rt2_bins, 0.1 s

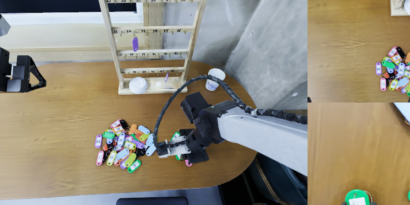R 200 -100 23, -8 26 -96, 98 17 -4, 23. L 269 273 310, 46 0 -89, 0 -100 0, 93. Camera 55 3 548, 56 -2 -83, -2 -100 1

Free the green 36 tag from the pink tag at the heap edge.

0 127 128 126 128 129 128 204 128 128 128 128 128 128 0
